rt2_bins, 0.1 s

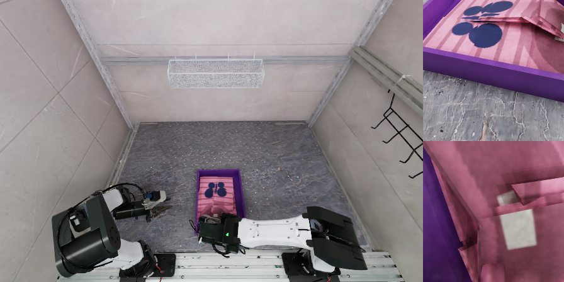R 145 2 37, 51 -3 -86, 83 -22 51, 12. L 206 245 86, 30 -86 -41, -95 -31 -6, 30. Camera -51 68 801, 64 0 -77, -1 -100 0

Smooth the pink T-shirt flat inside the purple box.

0 128 128 128 128 128 128 237 128 128 128 128 128 128 172
